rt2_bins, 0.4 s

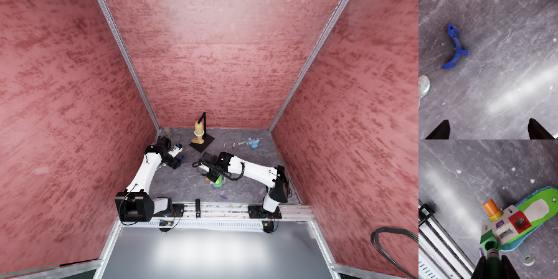R 168 30 162, 11 17 -98, 84 -54 0, 15. L 256 279 167, 26 -18 -95, -51 -86 2, 74. Camera -130 52 873, 64 0 -77, 1 -100 1

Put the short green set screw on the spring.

0 128 128 127 128 128 128 255 128 128 128 128 128 128 52
